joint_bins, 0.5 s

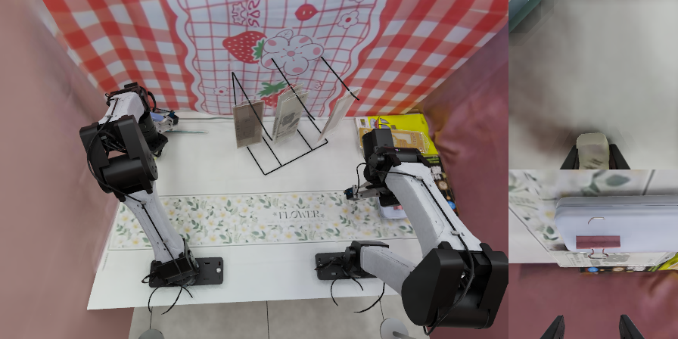R joints -5 70 45 -64 41 -92, 172 -355 130, -4 -66 -75, 100 -5 0, 45. L joints 16 126 94 -62 -7 54, 376 360 22, -10 10 -99, -62 -78 -1, 24. Camera -30 55 799, 39 -3 -92, -4 -100 1

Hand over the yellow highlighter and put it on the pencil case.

164 115 142 102 102 181 137 127 113 135 114 130 125 51
